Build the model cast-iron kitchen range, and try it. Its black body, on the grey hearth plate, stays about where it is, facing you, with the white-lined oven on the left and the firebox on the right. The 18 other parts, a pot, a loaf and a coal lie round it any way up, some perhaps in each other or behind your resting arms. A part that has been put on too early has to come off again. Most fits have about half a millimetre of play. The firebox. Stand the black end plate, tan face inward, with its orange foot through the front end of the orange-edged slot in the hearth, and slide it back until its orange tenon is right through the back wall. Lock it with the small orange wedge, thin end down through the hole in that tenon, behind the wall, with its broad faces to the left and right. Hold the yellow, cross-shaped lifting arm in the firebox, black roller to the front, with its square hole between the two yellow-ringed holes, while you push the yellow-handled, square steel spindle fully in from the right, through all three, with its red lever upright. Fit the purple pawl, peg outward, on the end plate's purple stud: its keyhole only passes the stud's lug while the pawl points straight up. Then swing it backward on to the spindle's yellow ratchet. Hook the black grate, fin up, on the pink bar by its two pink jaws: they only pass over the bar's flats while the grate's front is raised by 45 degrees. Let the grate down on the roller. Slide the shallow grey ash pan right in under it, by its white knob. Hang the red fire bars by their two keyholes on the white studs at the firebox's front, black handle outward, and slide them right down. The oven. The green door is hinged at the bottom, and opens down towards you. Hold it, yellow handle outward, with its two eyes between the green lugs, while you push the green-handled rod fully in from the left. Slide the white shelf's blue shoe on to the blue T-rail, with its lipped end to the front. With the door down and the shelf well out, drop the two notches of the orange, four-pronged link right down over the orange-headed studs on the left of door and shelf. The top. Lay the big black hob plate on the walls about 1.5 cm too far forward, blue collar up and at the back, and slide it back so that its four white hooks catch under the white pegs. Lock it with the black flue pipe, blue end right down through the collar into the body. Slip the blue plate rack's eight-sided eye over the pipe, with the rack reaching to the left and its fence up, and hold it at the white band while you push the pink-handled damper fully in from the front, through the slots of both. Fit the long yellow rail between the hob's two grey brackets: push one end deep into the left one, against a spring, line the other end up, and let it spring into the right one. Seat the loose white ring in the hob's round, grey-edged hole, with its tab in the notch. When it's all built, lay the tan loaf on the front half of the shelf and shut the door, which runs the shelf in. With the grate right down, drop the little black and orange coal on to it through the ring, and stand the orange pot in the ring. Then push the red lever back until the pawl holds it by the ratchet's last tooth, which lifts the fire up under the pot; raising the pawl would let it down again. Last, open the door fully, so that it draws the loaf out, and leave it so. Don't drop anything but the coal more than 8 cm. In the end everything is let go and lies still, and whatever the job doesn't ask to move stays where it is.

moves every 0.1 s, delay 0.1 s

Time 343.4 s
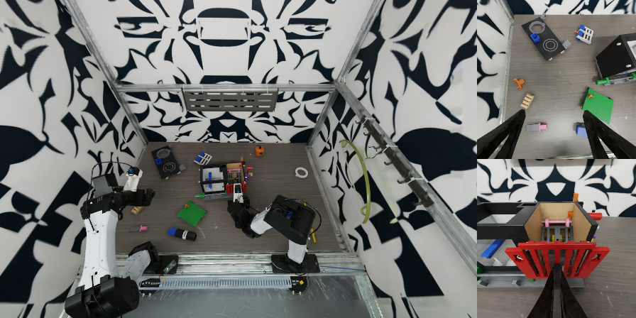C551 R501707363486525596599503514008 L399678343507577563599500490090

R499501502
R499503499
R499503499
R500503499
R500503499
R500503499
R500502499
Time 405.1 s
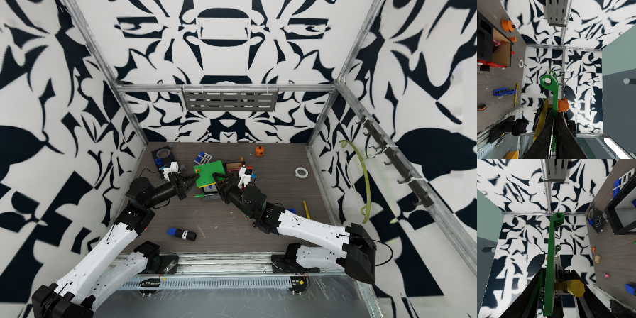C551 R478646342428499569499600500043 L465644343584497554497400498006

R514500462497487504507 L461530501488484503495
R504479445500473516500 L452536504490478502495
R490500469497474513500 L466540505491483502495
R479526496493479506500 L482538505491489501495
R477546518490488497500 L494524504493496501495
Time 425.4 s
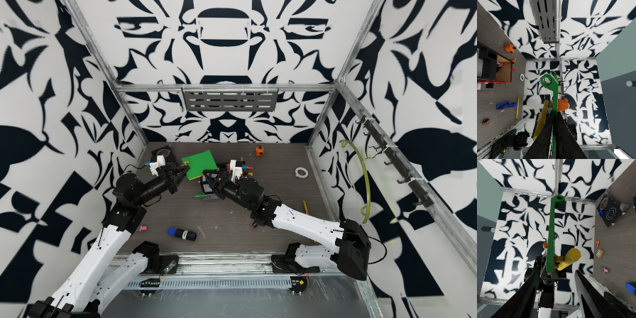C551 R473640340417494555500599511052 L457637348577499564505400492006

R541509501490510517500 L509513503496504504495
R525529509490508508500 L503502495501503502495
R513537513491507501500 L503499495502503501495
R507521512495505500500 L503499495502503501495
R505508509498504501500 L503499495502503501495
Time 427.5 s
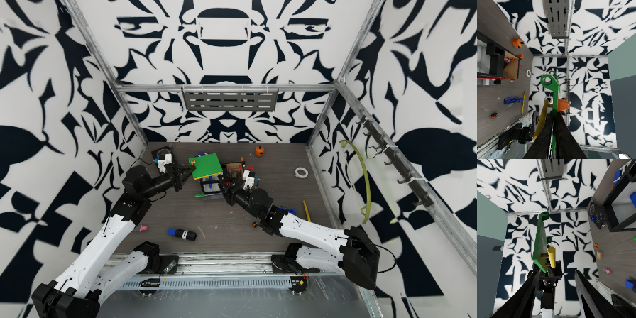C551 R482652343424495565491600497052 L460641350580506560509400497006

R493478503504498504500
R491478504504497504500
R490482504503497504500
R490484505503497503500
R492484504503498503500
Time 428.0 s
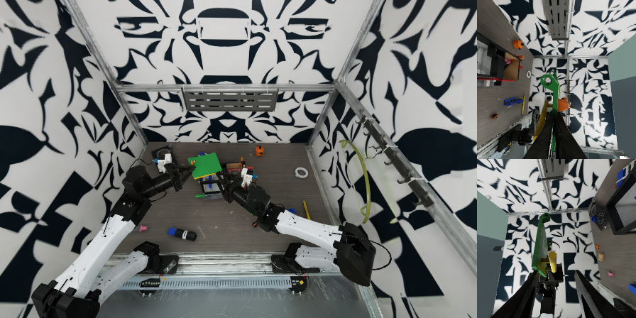C551 R480651345424494565490599498052 L459641351578506562509400497006

R494484502503498503500 L502501497
R496484501502499503500 L502501496500503500495
R497484501502499503500 L503501496500503500495
R497484501502499502500 L503501496500503500495
R497484501502499502500 L503501496500503500495
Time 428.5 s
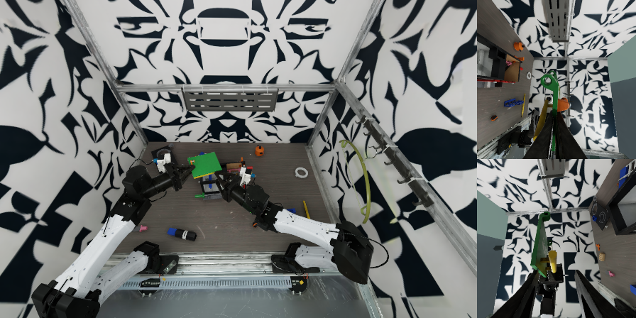C551 R479651346423493564490599498052 L459641351578506563509400498006

R498486501 L503501497500503500495
R499493501
R500502499 L497501504
R500505499 L496502506500496501495
R500505499 L495502506500496501495
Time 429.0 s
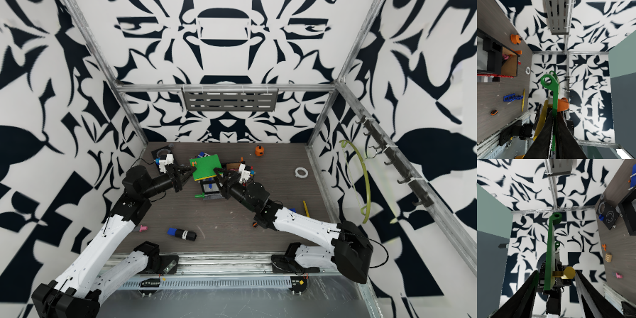C551 R478646346423490564487599500052 L461641349582505557509400497006

R500505499 L496501506500496501495
R500504499 L496501505500496500495
R500504499 L497501504
R500503499 L498501503
R500502499
R500502500
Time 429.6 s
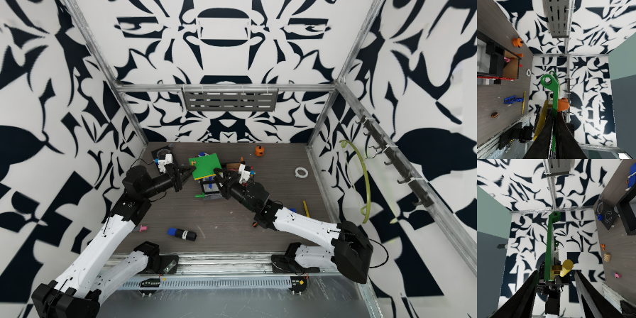C551 R478646346423491564487599499052 L460641350580506560509400497006

R501502500
hold
hold
hold
hold
L500498500
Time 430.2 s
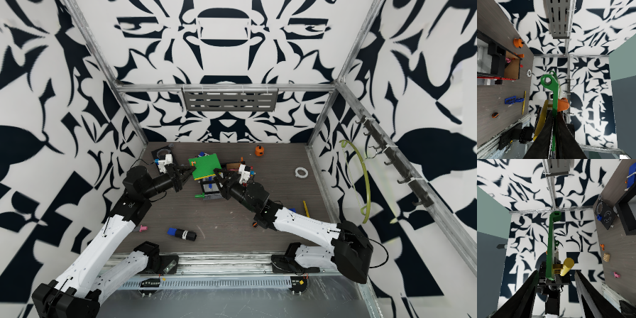C551 R478647346423491564488599499052 L460642350580506560509400498006

L500498500
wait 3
R497497502501500501500
R494496504
R494496504
R492495506
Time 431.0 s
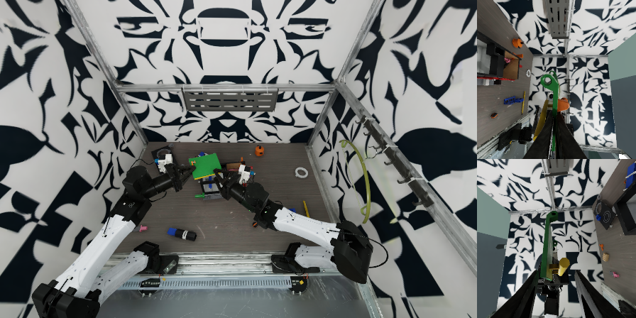C551 R478648347423492564489599499052 L460641350580505560509400497006

R491491506
R491488507502500503500
R491487507502500503500
R491487508502500503500
R491487508502500503500
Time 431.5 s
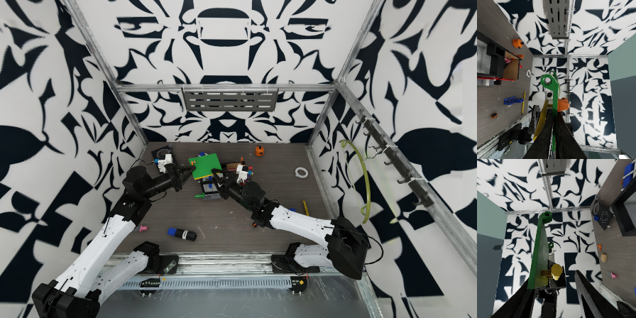C551 R476650348423494564490599498052 L460641350579505561509400497006

R493488506502500503500
R495488504502500503500
R496488503502500503500
R496488503502500503500
R496488503502500503500
R496488503502500503500
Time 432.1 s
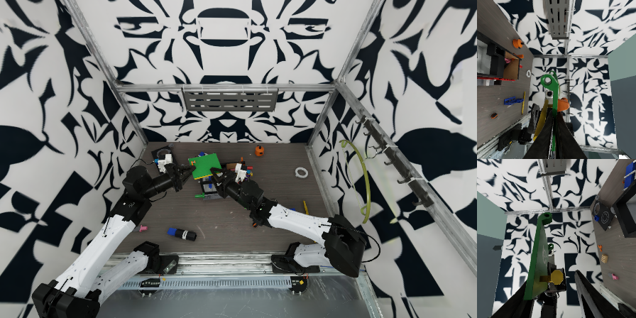C551 R475649349423493564490599498052 L460641350579506561509400497006

R497489502502500502500
R499492501
R500496501
R500499500
hold
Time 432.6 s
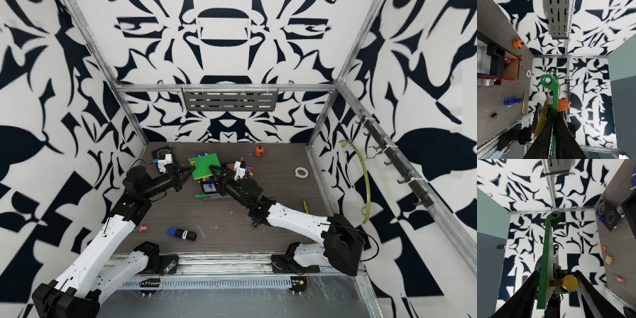C551 R474646350424491564487599499052 L460641350579506561509400497006

hold
R500500500500500500460
R500500500500500500460
R500500500500500500466
R500500500500500500472
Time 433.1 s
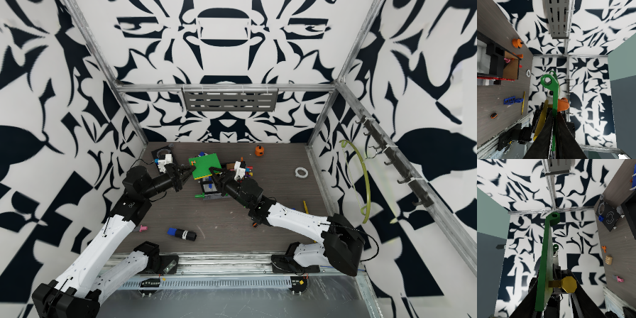C551 R474647350424491564488599500030 L460641350579505560509400497006

R500500500500500500472
R500500500500500500472
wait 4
L500500500500500501514
L500500500500500501512
L500500500500500501510
hold
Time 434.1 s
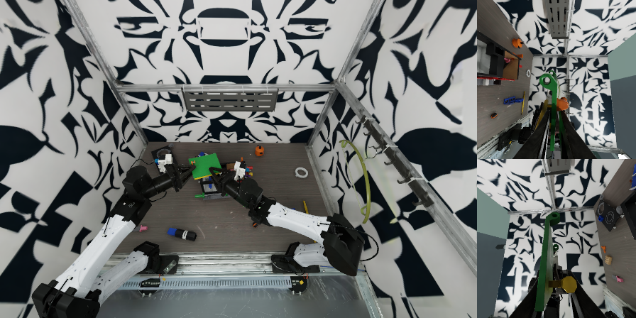C551 R474647350424491564488599500030 L460641350580505560509400497018

hold
hold
hold
L500502500
L500503500
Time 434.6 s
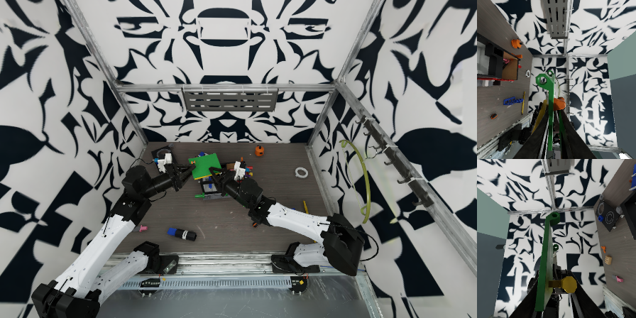C551 R474647350424491564488599500030 L460640350580505560509400496018

L500503500
hold
hold
hold
hold
L495505483496507500510
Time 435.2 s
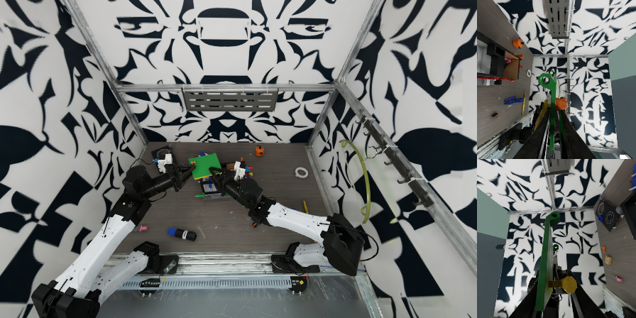C551 R474647350424491564488599500030 L460641350580506560510400497018

L490510465492514500510
L473489461500508494506
L461468463508499488500
R493497490506496490490 L459477466513490486500
R487496480513493480490 L462494468514485487500
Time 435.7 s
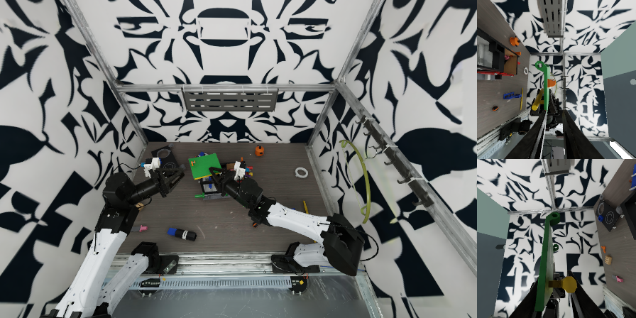C551 R474647350423492564489599500030 L449635341579498561504400492027

R482482477514492484490 L482513474508491491500
R479469476513491492490 L497515480505498494500
R485476483508493497490 L504511492501502496500
R492489490504496498490 L503509498499502497500
R496502494501498497490 L501504500
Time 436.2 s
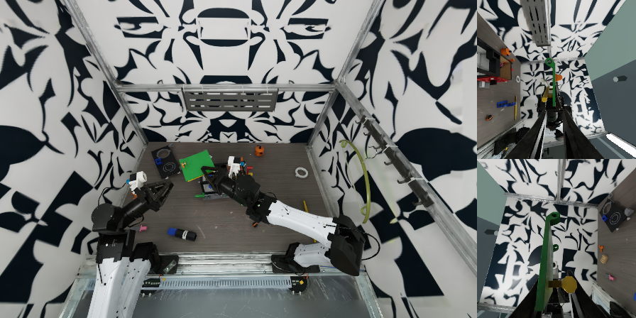C551 R468638345418492557499599513030 L443637331573484567498402480027

R496506495500498497490 L500503500
R496503495 L500503501
R497502495 L500504501
R497501495 L500503501
R498500497
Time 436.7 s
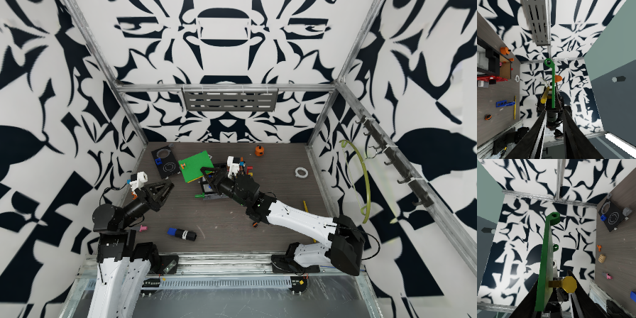C551 R468639344418494556502599513030 L443638331573484567496402480027

R499500498
hold
hold
hold
hold
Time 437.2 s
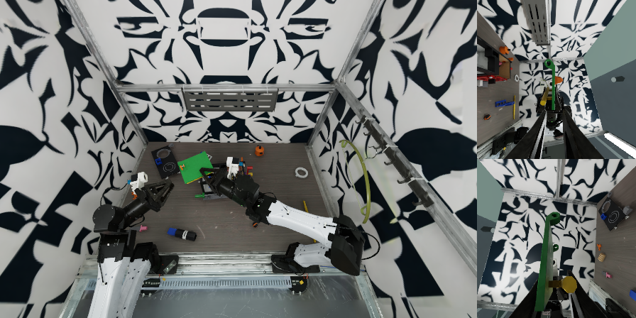C551 R467640344417494556502599514030 L443638331573483566496402480027

L504500505
L507499510
L507499514
L502499515
L500497513501496501500
L501494510503497501500
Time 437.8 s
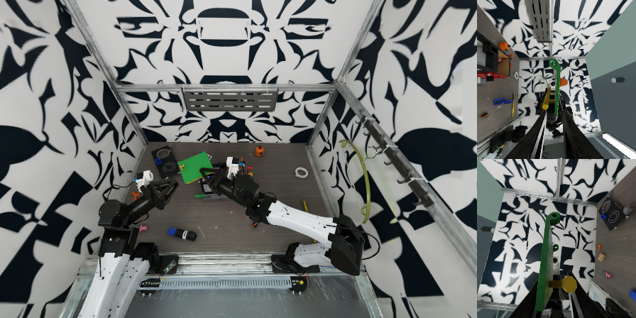C551 R467640344417494556502599514030 L446639333574485565494402484027

L502493510503498501500
L502493511503498501500
L503492510503498501500
L502491508504498501500
L500490505504498501500
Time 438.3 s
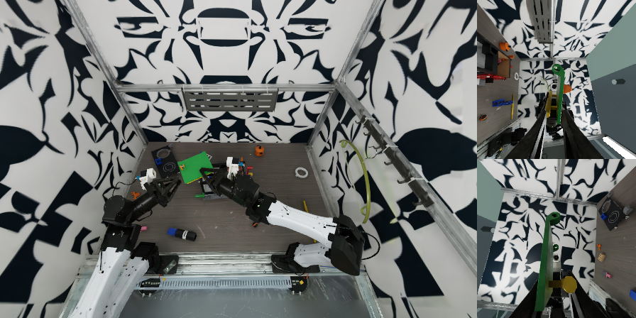C551 R467640344417494556502599514030 L448640336574485565493401485027

L498489503504498501500
L498489502504498501500
L499490501504498501500
L498490501504498501500
L499491501504499501500
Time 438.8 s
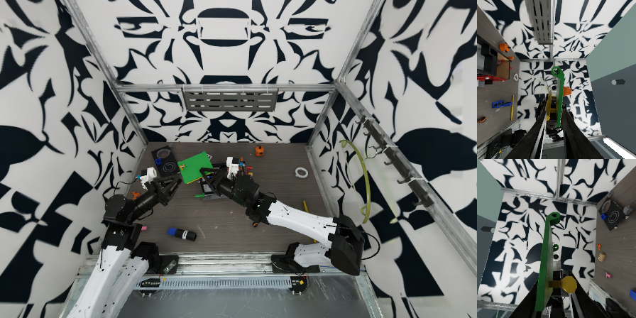C551 R467640344417494556502599514030 L448639337574485566494401484027

L499494501
L500497501
hold
hold
L501498505501498500500
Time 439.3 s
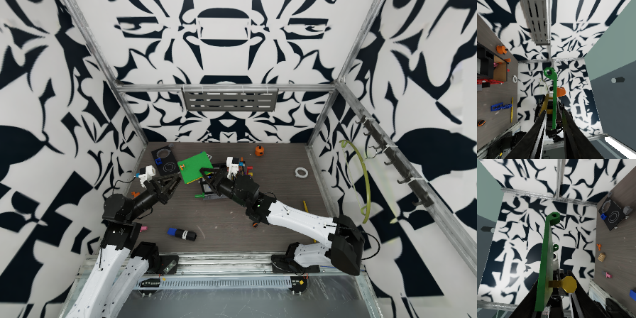C551 R467640344417494556502599514030 L448637337573483566495402481027

L502496509502497500500
L503496508502497500500
L505497507501498500500
L506497505500499500500
L507497505500500499500
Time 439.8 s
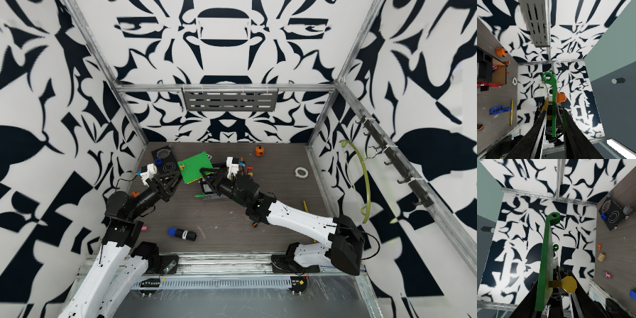C551 R467640344417494556502599514030 L450636340572483567495402480027

L507499505499501499500
L507500505
L507500504
L506498503
L503498501
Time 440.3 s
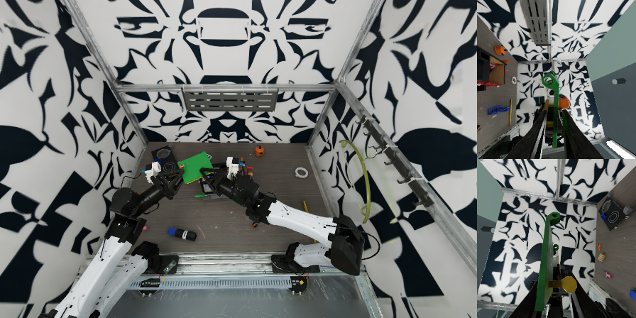C551 R467640344417494556502599514030 L453637342573484566495402482027

L501497500
L500497499
L501498499
L501498499
L501499499
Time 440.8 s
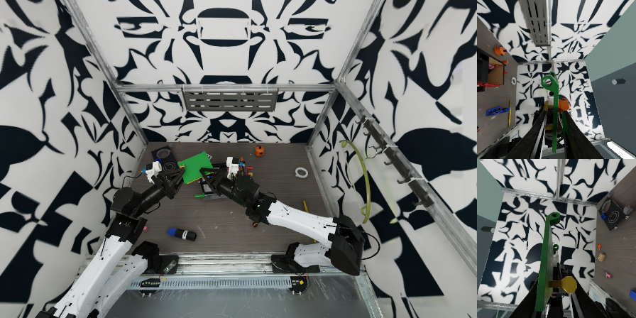C551 R467640344417494556502599514030 L453636342573483567494402482027

hold
hold
L500500499500501500473
L500500499499501500473
L500500499499501500489
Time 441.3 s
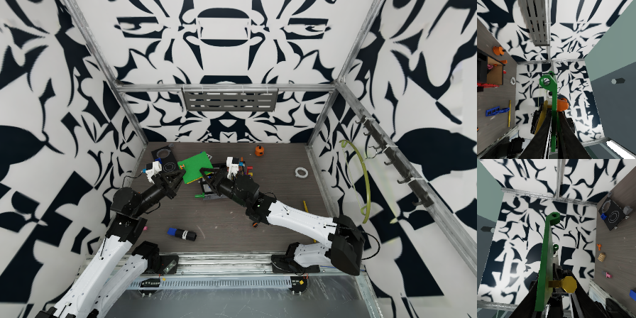C551 R467639344417494556502599514030 L453636342573483566494402481008

L500500499500501501495
L500500500500500501495
L500500500500501501495
hold
hold
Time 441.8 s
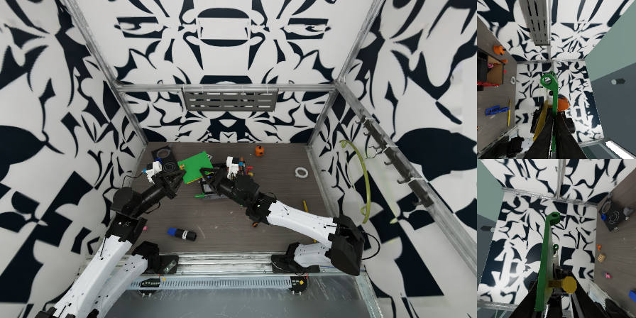C551 R467639344417494556502599514030 L453636342573483566494402482006

hold
hold
hold
R500501500500500501514
R500501500500500501512
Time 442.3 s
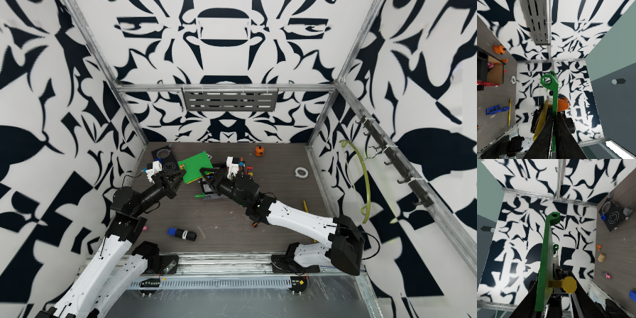C551 R468639344417494556502599514030 L453636342573484566494402482006

R500501500500500501511
R500503500
R499505501
R499505501
R499505500
R499505500
R499505501
R499505501
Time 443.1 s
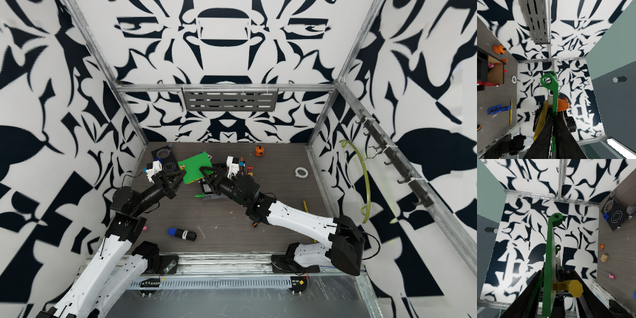C551 R468638343417492556499599514041 L453636342574484565495402481006

R499505500
R499505501
R499505501
R499504501
R499504501
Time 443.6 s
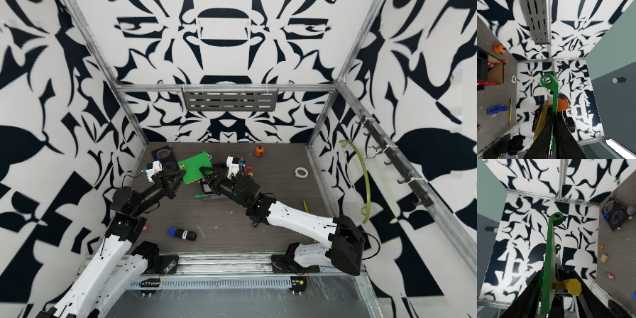C551 R468638343417491556500599515041 L453636342574484565495402482006

R500504501
R499503501
R499503501
R500502501
R500501500
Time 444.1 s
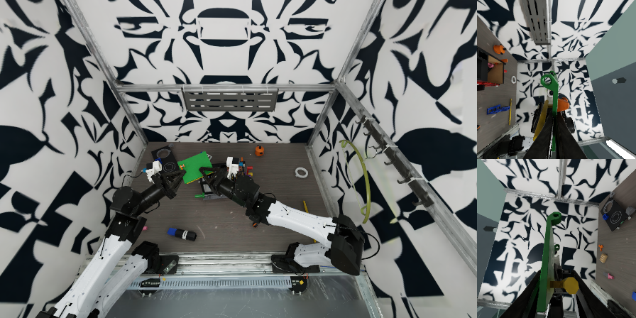C551 R467639343417492556500599515041 L453636342574484566495402482006

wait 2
R500499500498499502500
R500497499496499506500
R501497500496499506500
R501497500497499505500
R501496500498499504500
R500496500499499504500
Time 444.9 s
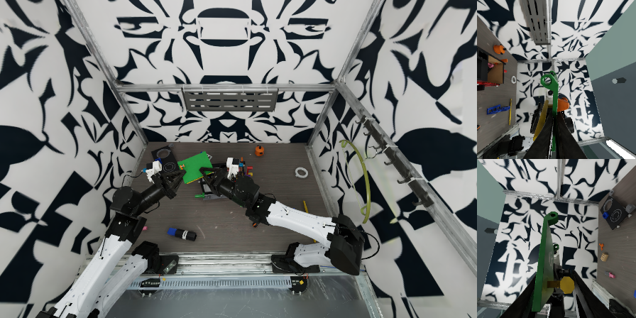C551 R467640343417492556499599512041 L453636342574484566495402482006

R500496500499499503500
R500496500499499503500
R501497500
R501497500
R500499500
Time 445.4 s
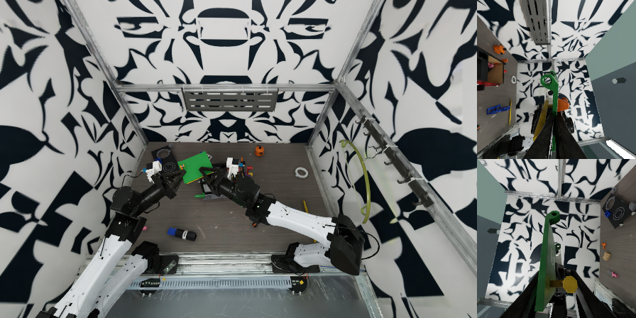C551 R467639343417491555496599511041 L453636342574484566495402482006

hold
hold
R500500501500501500460
R500500501500501500460
R501498501500501500470 L501502500
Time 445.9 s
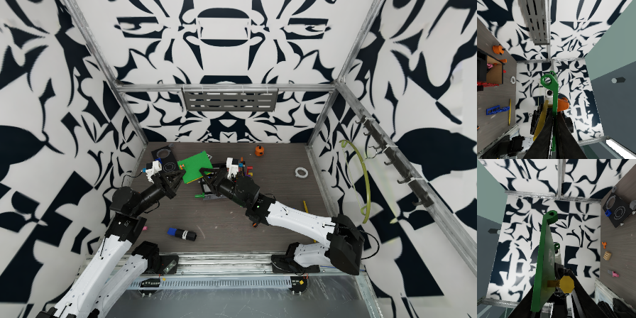C551 R467639343417491555496599511031 L453636342574483565494402481006

R501498501500501501470
R501498501500501501470
hold
R501498501
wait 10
R500498500
hold
hold
R500498500
R500498500
R500498500
R501498500
R501498500
R500498500
R500498500
R500498500
R501498500
R501498500
R500498500 L500500500500500500514
R500498500 L500500500500500500513
R501498500 L500500500500500500511
R499502498501498498490
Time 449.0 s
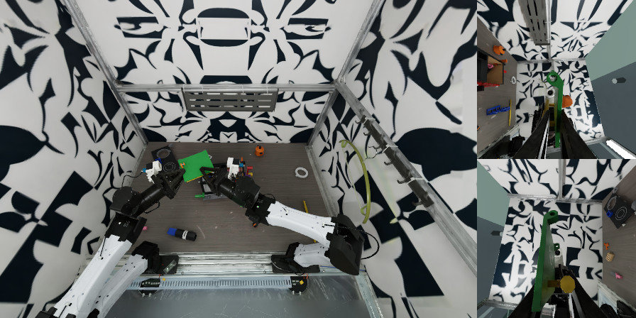C551 R467638344418489556494599510031 L453636342573484566495402481018

R499502498501498497490
R499502498501499497490
R499502498501499497490
R499502499501499498490
R499502498501499498490
R499502499
R500502499
R499502499
hold
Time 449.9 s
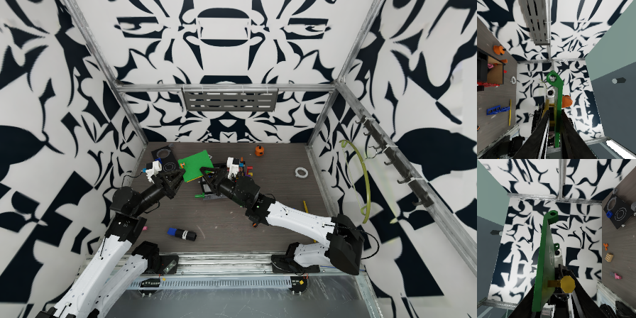C551 R467638344418489556495599511031 L453636342573484566495402482018

hold
hold
hold
hold
hold
